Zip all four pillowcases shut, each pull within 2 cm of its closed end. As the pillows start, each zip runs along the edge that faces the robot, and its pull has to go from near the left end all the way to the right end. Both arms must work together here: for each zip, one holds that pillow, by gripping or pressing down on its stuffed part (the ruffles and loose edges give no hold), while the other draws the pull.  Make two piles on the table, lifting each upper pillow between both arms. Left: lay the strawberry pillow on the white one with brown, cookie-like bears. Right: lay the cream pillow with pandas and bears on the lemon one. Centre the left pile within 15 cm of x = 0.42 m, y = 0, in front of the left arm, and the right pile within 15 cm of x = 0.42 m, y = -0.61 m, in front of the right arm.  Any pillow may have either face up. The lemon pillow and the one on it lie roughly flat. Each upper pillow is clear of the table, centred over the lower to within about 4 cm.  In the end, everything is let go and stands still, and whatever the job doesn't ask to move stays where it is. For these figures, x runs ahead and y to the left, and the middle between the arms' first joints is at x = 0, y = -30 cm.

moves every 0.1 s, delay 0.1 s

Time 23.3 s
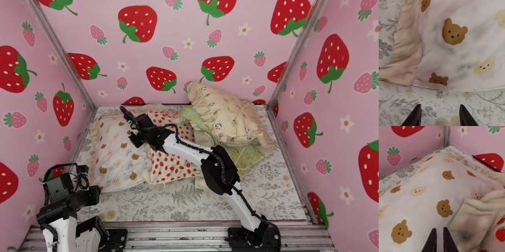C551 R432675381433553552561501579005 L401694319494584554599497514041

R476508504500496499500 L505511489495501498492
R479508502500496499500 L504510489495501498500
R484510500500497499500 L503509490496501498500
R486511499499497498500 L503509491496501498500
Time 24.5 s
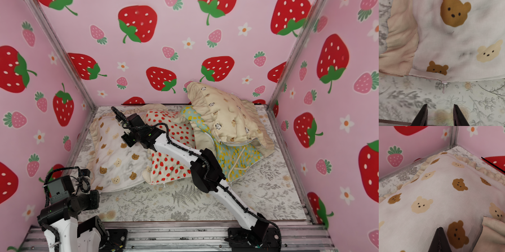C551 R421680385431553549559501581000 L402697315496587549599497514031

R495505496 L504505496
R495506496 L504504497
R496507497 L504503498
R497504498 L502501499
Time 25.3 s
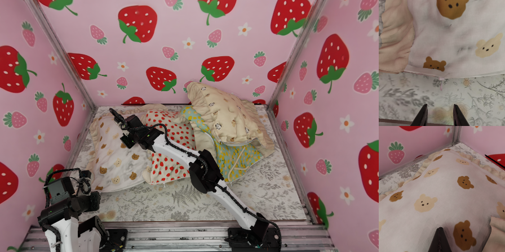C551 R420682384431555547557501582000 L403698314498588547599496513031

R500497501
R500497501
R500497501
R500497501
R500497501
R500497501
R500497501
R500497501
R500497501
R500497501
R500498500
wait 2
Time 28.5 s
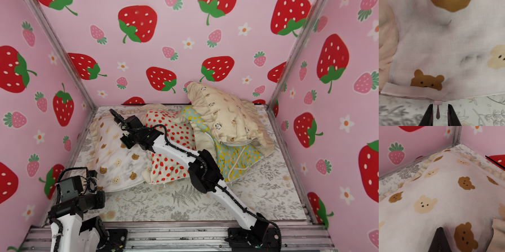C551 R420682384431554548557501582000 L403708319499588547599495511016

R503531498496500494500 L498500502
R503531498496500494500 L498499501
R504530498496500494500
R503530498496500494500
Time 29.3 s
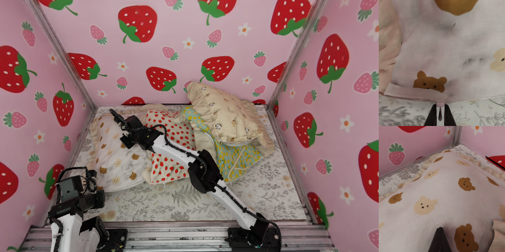C551 R419682384431554548557501582000 L403708319498588547599496513009

R504530497496500494500 L500500500500500500495
R504530497496500494500
R504530497496500494500
R504530497496500494500
R504530497496500494500 L500500500500500500506
R504530497496500494500
R504530497496500494500
R504530497496500494500
R504530497496500494500
R504530497496500494500
R504530497496500494500
R504530497496500494500
R504530497496500494500 L510500503
R504530497496500494500 L520499506
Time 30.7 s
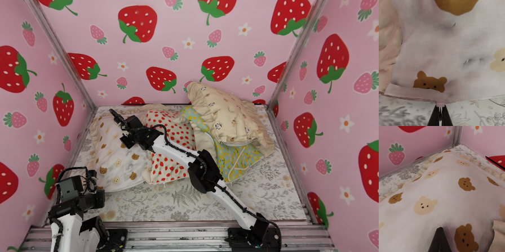C551 R419682384431554548557501582000 L403708319498588547599496513004

R504530497496500494500 L526499508
R504530497496500494500 L527499508501497499500
R504530497496500494500 L527499508502494499500
R504530497496500494500 L529499509503493499500
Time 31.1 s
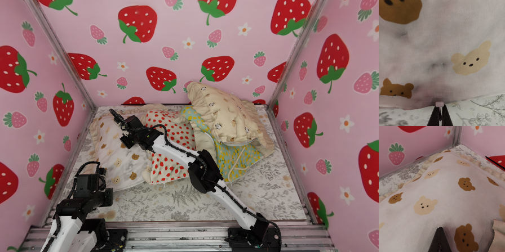C551 R419682384430554548557501582000 L414707322499588548600497507004

R504530497496500494500 L531499510504492499500
R504530497496500494500 L533498511505492498500
R504529497496500494500 L536497513506491498500
R505529497496500494500 L539495514507492497500
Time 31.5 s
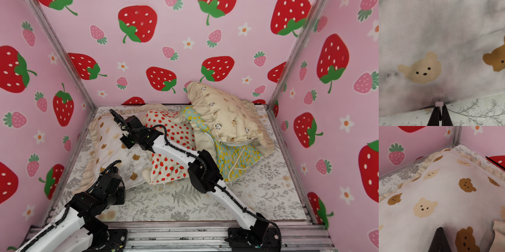C551 R419683385430553548557501582000 L424708324498586551600499506004

R505529497496500494500 L533493514507492496500
R505528497496500494500 L534492514508493495500
R505527497496500494500 L538492515508494496500
R505528497496500494500 L536492514507495496500
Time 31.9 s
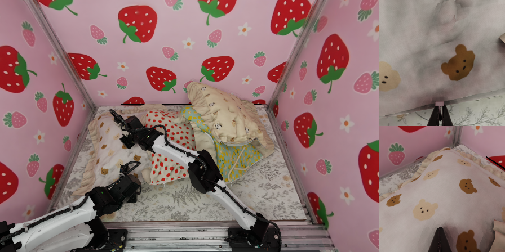C551 R419683385430553548557501582000 L434709327495584555600500508004

R505527497496500494500 L541490516508496495500
R505527497496500494500 L542491516508496495500
R505527497496500494500 L539491515508496495500
R505527497496500494500 L542490516508497495500
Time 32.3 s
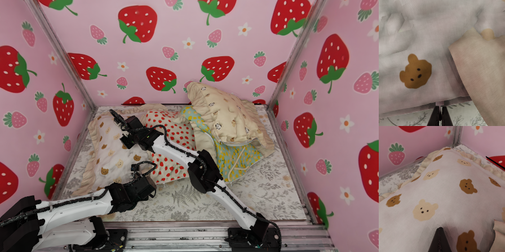C551 R419683385430553548557501582000 L447709331493581559599501510004

R505528497496500494500 L543490516507497495500
R505527497496500494500 L542490516506498495500
R505527497496500494500 L539490515505498495500
R505527497496500494500 L534490513505498495500
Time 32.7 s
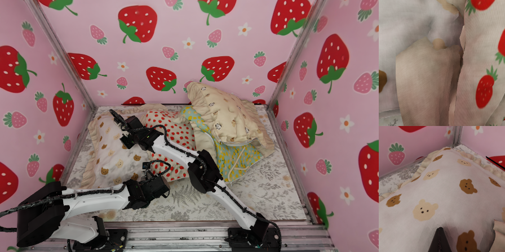C551 R419683385430553548557501582000 L456709334493579561599500511004

R505527497496500494500 L531490512505498496500
R506528497495500494500 L527490511505498496500
R506528497495500494500 L520491509504499497500
R506527496495500494500 L517492508504499497500
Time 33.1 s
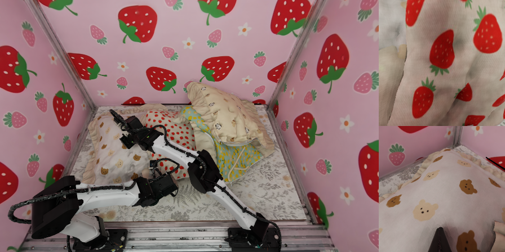C551 R419683385430553548557501582000 L464708336494579562599498512004

R506528496495500493500 L516492508503499498500
R506528496495500493500 L516493508503499498500
R506528496495500493500 L516493508503499499500
R507528496495500493500 L514493507503499499500
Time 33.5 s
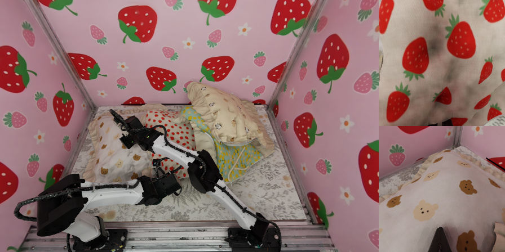C551 R418683385430552548557501582000 L467708337495578562599497511004

R507528496495500493500 L515493507503499499500
R507528496495500493500 L512494506503499499500
R507528496495500493500 L509494506503499499500
R507528496495500493500 L507494505503499499500
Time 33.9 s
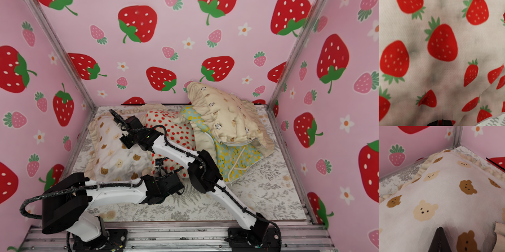C551 R418683385430552548557501582000 L469708337495578562599497512004

R507528496495500493500 L507494505503499499500
R507528496495500493500 L506494505503499499500
R507528496495500493500 L506494505503499499500
R507528496495500493500 L505494504503499499500
R507528495495500493500 L504495504
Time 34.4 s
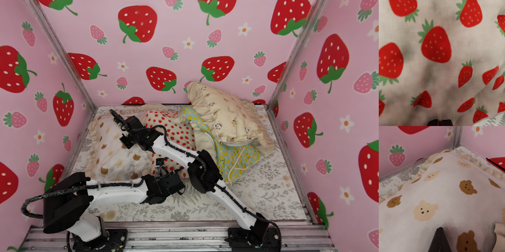C551 R418683385429552548557501582000 L471707338496578562599496512004

R507528495495500493500 L502496503
R507527495495500493500 L500497503
R508527496495500492500 L500498502
R508527495495500492500 L500499502
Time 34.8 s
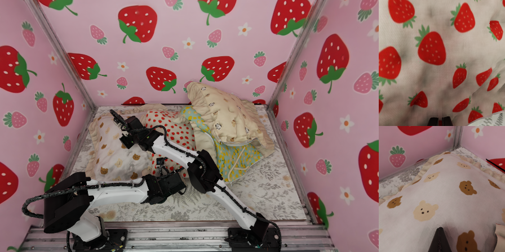C551 R418683385429551548557501582000 L471707338496577563599496512004

R508527495495500492500 L500499502
R508527495495500493500 L500499502
R508527496495500493500 L500499502
R508527496495500492500 L500499502
R508528495494500492500
R508527495494500492500
R508527495494500492500
R507527495494500492500
R507527494494500492500
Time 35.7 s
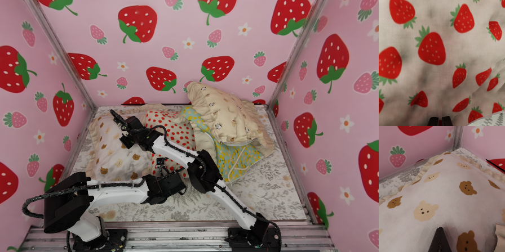C551 R418683385429551548557501582000 L471707338495577564599496512004

R507527495495500493500
R508527495495500493500
R508527495495501493500
R508528495494500492500
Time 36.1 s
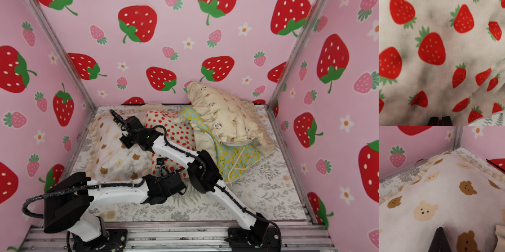C551 R418683385429551548557501582000 L471706338495577564599496512004

R509528495494501492490 L501500500500500500514
R508527495494501492500 L501499500500500500512
R508527495494500492500 L501500499499500500507
R508527495494500492500 L498503497
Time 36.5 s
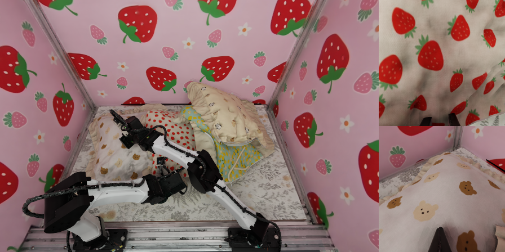C551 R418683385429551548557501582000 L472705339496575565599495512016

R508527495494500492500 L498503497
R508527495494500492500 L498503497
R516515491494500492500 L498497492
R523502487495500492500 L499492487
R530491482494500492500 L498486483
